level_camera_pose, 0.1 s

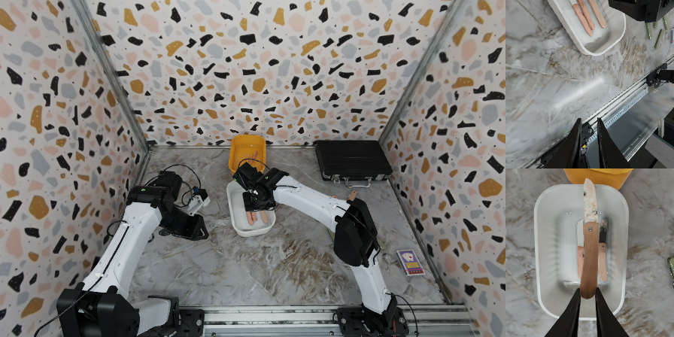R 20 757 473, -8 94 34, 98 1 21, 21. L -145 690 324, 47 88 5, 84 -43 -35, 22. Camera 871, 1 76 65, 100 -1 0
R505689368492594534598501521021 L464672331547588505584457465022

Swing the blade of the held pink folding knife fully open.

R505691369495593535598499519000
